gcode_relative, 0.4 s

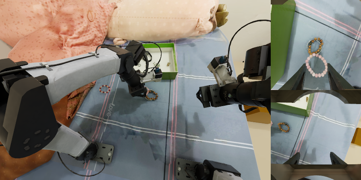R 271 -215 159, 39 13 -91, 33 -94 1, 82. L 290 41 78, -1 -35 -94, -93 -34 13, 54. Camera 64 -5 565, 41 15 -90, 17 -98 -8

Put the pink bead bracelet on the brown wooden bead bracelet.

T1 G91 G1 X0.3 Y0.1 Z0.3 A0.0 B0.0 C0.0 S82.0
T2 G91 G1 X2.3 Y-7.9 Z-7.2 A-0.4 B0.3 C-1.4 S49.4
